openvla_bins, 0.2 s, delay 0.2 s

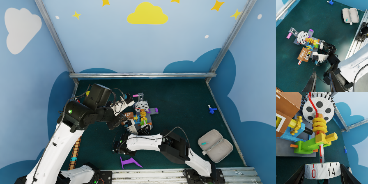R 40 225 861, 42 -42 81, 64 -50 -59, 64. L -64 110 622, 54 22 81, 51 68 -53, 24. Camera 906, 2 -63 -78

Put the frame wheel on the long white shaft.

128 128 128 128 128 128 66 128 128 128 128 128 128 65
